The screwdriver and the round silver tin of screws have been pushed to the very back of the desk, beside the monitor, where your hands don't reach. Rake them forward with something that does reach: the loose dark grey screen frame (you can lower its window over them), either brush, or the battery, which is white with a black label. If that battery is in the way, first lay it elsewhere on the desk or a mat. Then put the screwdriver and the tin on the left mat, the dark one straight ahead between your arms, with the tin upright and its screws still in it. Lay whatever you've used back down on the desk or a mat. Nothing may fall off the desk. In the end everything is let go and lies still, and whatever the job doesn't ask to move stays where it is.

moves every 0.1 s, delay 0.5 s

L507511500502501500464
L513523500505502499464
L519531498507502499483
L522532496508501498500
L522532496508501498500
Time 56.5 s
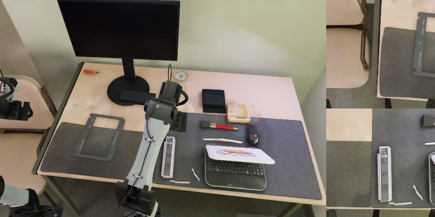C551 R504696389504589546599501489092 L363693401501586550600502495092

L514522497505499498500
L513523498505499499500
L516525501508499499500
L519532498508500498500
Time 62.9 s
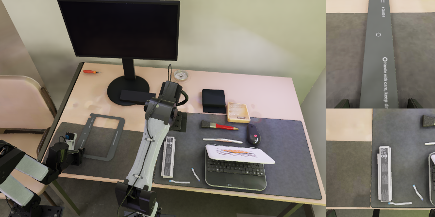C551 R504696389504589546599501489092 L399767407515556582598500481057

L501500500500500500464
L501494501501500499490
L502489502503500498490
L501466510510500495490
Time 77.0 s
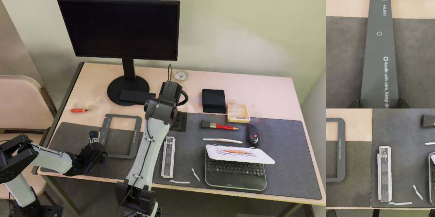C551 R504696389504589546599501489092 L425765405505560580600503492037

L500504500
L498503498
L498502497
L498501497
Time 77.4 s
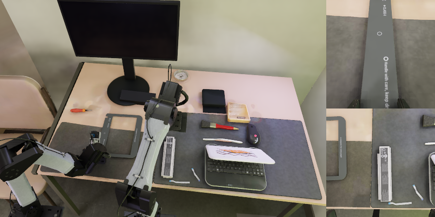C551 R504696389504589546599501489092 L426766406505559581600502492037

L498501497
L498501497
L498501497
L498501497
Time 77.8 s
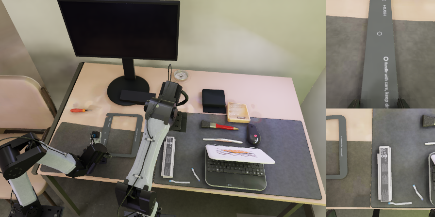C551 R504696389504589546599501489092 L426767407505558581600501493037

L498501497
L498501497
L497501498
L496502498
L496502498
L496502498
R500500500500500500460 L498501499500500500516
R500500500500500500460 L500500500500500500516
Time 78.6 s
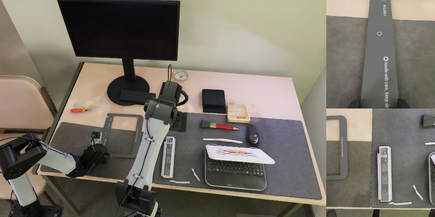C551 R504696389504589546599501489092 L427767406506558581600501492037

R500500500500500500481 L501494501501500499514
L502488501502500497500
L503474505505501494500
L503459508507502491500
L503451510508503490500
L502463508505504493500
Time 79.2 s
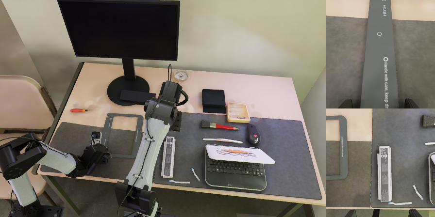C551 R504696389504589546599501489052 L427767407506558581600501492051

L492480513500508501500
L485490519496513508500
R493511501503500500500 L482492524494518512500
R486522503505500499500 L487490524493522513500
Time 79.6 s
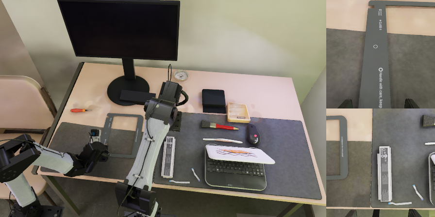C551 R504696389504589546599501489052 L428759408510553584599495491051

R479532501507500500500 L494487523494523511500
R476533499508500500500 L497485521496523509500
R480528498506502500500 L500485517498520507500
R480529498506502500500 L498486517498519507500
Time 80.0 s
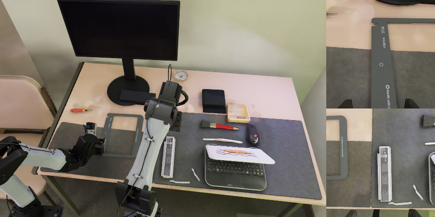C551 R504697389505588547599501489052 L424754412513554583599498486051

R480531501507503500500 L496487518497519508500
R482530499506503500500 L494489519498517507500
R483531499506503499500 L494491519497518508500
R482532501508503499500 L493495518496518509500
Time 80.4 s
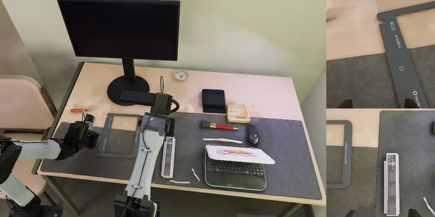C551 R498707391504584554600501492052 L417754419517565574595509470051

R484530500506503499500 L494493518497517507500
R485531499506504499500 L493492519497517507500
R484532501508504499500 L491492519497517508500
R485530500507504499500 L492492519498516507500
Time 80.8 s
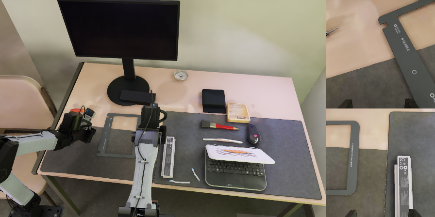C551 R491717393504579561600501493052 L414752425521570568589516457051

R486531499506504499500 L491492519498517507500
R485531501508504499500 L490493520497517508500
R487529500507504499500 L491492519498516507500
R487532500506504498500 L490492520498516507500
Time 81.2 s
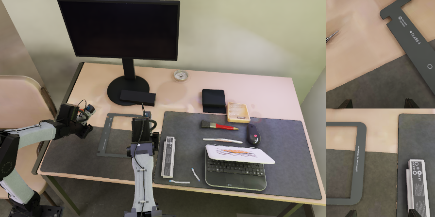C551 R483728394504573569600501494052 L410753430522577560580521443051

R486534502507504498500 L489492521497517508500
R488534499505504498500 L489493520498515507500
R493531497503504497500 L487493522498517508500
R493525499504504498500 L485493523496518510500
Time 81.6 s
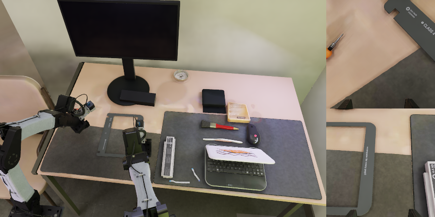C551 R476739395503566575600501495052 L405753435521583552568525432051

R497517499503504498500 L482492529496520511500
R502512497500504498500 L480491531497521512500
R503503498501503499500 L479490532498521512500
R502501499 L479490531498520512500
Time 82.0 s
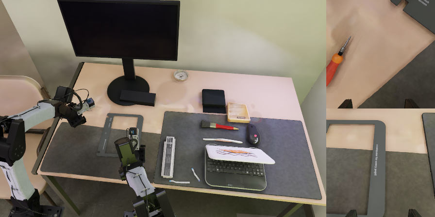C551 R470749397504559581600501495052 L401752440518588543555527421051

R501501498 L484492523500515509500
R501502498 L485494520500513508500
R501502498 L485494516499512508500
R501502498 L485495518499511507500
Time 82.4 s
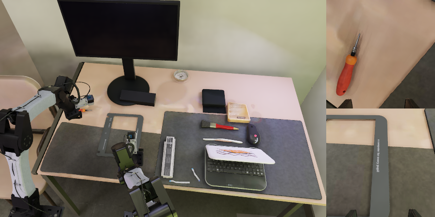C551 R468754397506557582600500493052 L396751448514594532536526410051

R501501498 L486496514499508505500
L487498512499506504500
L489498510499506504500
L490499508499505503500
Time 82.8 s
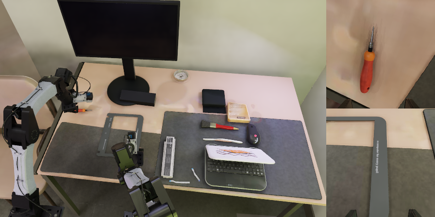C551 R469753397506556582600500493052 L392749455508596528519526405051

L491502504499503502500
L492504500498501500500
L493506497
L494506497497499499500
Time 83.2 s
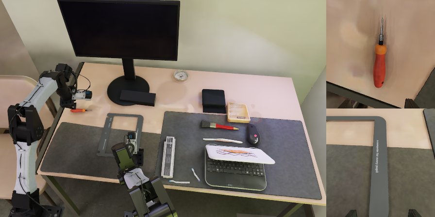C551 R469754397506556582600500493052 L389748459504597525508525404051

L495507496497499499500
L495506497497499499500
L495506496497499499500
L495506497497499499500
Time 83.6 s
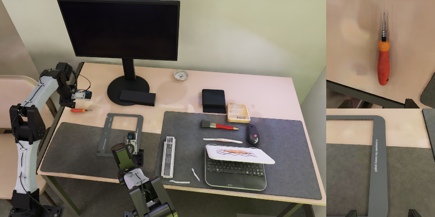C551 R469754397507556582600499492052 L388749460502597525504525403051

L496505497
L496505498
L496505498
L496504499
L496504498
L496504499
L496503499
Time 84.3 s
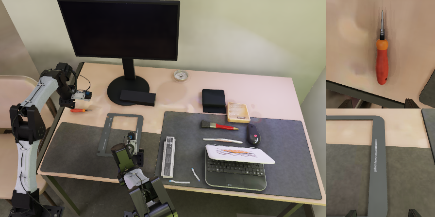C551 R469754397507556582600499492052 L387749460501597524504524403051

L496503499
L496503499
L496503499
L496503499
L496503499
L496503498
L496503499
R499511508 L497513501
R498522516 L497522504
R500525510496499498500 L497522502
R503531506494499497500 L496529499496499498500
R503525509497498498500 L496531500496499498500
R503529509495498497500 L496531500496499498500
R504525504494498497500 L496526498496499498500
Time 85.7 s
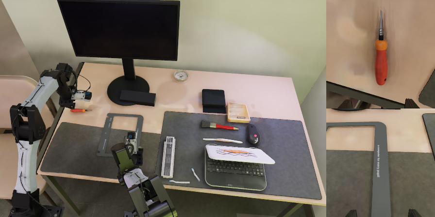C551 R468753399506553585600502492052 L387750460501597524504524403051

R503519502496498498500 L496523497496499498500
R502515501498499499500 L496520498497499498500
R503518499497499498500 L496521498497499498500
R504518498496499498500 L496522497496499498500
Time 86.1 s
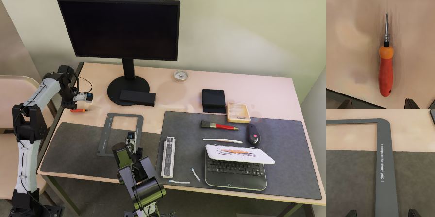C551 R467760403506553585600502492052 L388755463501597525504525403051

R504514499496499498500 L496519496496499498500
R503510499496499498500 L496517496497499498500
R503508500497499498500 L496517497497499498500
R503507500497499498500 L496518497497499498500
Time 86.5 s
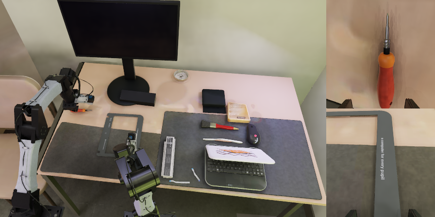C551 R467764404506553584600502492052 L388760464501597525504525403051

R503507500497499498500 L496516497497499498500
R503507500497499498500 L496515496496499498500
R503507500497499498500 L496513495496499498500
R503507500497499498500 L496511496497499498500
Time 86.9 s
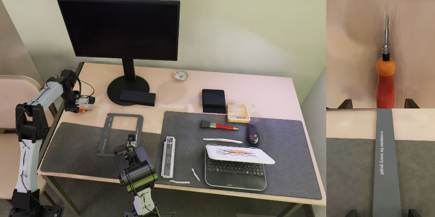C551 R467767404506554584600501493051 L388763464501597525504525403051

R503505500 L496508496497499498500
R501503500 L496507496497499498500
R501503500 L496507496498499498500
R501503500 L496507496498499498500
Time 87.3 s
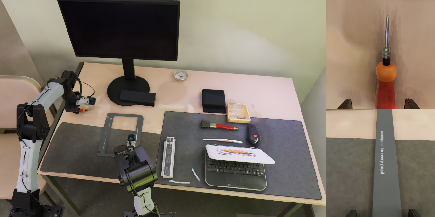C551 R467767404506555584600501493051 L388765464501597524504524403051

R501503500 L496508496497499498500
R501503500 L496507496497499498500
R501503500 L496507496498499498500
R501503500 L496507496498499498500
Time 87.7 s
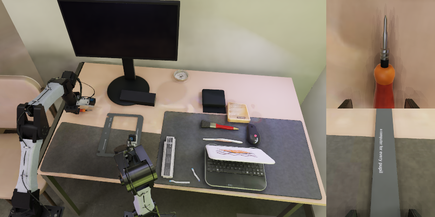C551 R467767404506555583600500493051 L388765464501597524504524403051

R501503500 L496507496497499498500
R501503500 L496506496497499498500
R501503499 L496506497
R501503499 L496506497
R501503498 L496506497
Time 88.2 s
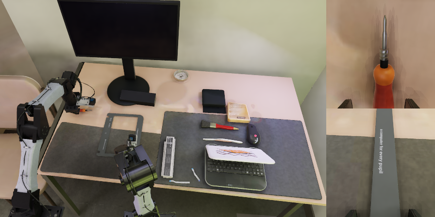C551 R467767404505555583600500493051 L388766464501597524504524403051

R501503498 L496505497
R501503498 L496505497
R501503498 L496505497
R501503498 L496505497
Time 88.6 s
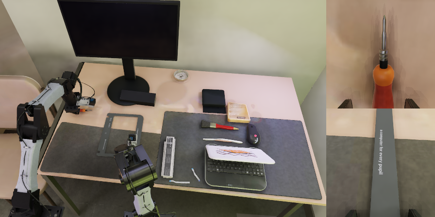C551 R467767404505556583600500494051 L388766464501597524504524403051

R501503498 L496505498
R501503498 L496505497
R501503498 L496505497
R501503498499500500460 L496505497498499498460
R501503498499500500460 L496505497498499498460
R502503498500501500470 L496505497498499498470
R502502498500501500471 L496505497498499498481
R502503498499501499471 L496505496498499498482
R502503497 L496505497498499498482
R501496499501501500490 L496500497499499498490
R501490500503501502490 L496493498500499498490
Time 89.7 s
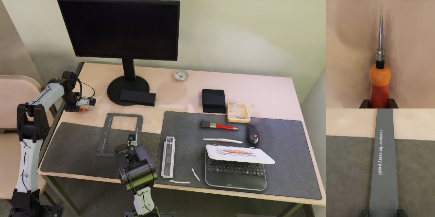C551 R467767404505556583600500494029 L388766464501597524504524403019

R504467507510502505490 L496470495504499497490
R507445514516502507490 L497447493508499497490
R517442521516503507490 L497448479504500497490
R523449525514503505490 L498456468500500497490
R527458527510502504490 L499474457494500497490
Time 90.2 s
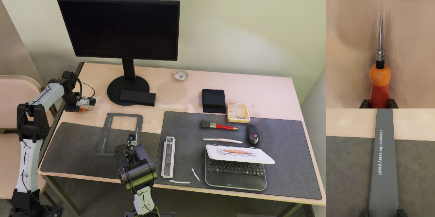C551 R467767404505556583600500494029 L388766464501597524504524403019

R513462523510500503490 L500490467494500497490
R513460525510499503490 L501495466492500497490
R519461527509500502490 L502495461492499497490
R529460530509502501490 L503491455491499497490
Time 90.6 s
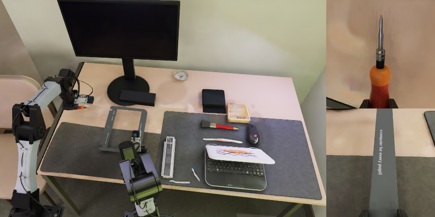C551 R473760406507551585599502490029 L387757461501596527504527404019

R519461527510500501490 L504488465494499496490
R519464527508499501490 L506489465494499496490
R522467527506499500490 L506492460492499496490
R530465531507501500490 L507494452489499496490
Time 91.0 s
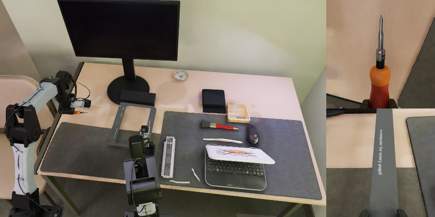C551 R483758410511553584599502486029 L386756450500598517503517402019

R521467527508500500490 L507492464493499495490
R520469528507500499490 L507499473495499495490
R522470531506499499490 L506508477496498496490
R529468535507500499490 L506515476496498496490
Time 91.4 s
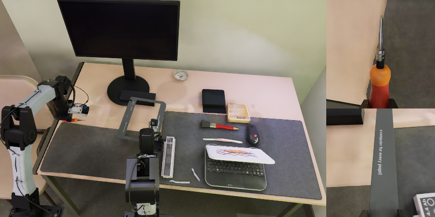C551 R493754415515554583598501481029 L385756438499600507503508400019

R522468530508500499490 L507510481497498496490
R520470532507499499490 L506506488499498496490
R521472536506499498490 L506505494501498495490
R526471541507499498490 L506508495501498495490
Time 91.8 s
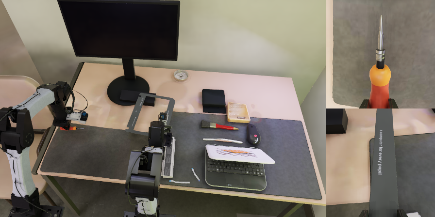C551 R503751421518556581598500478029 L385758427499600498503498400019

R519471534508499498490 L506506494501498496490
R517472535508499499490 L506502498502499496490
R517474540507498499490 L506503501502499496490
R522474546507498499490 L506503504502499496490
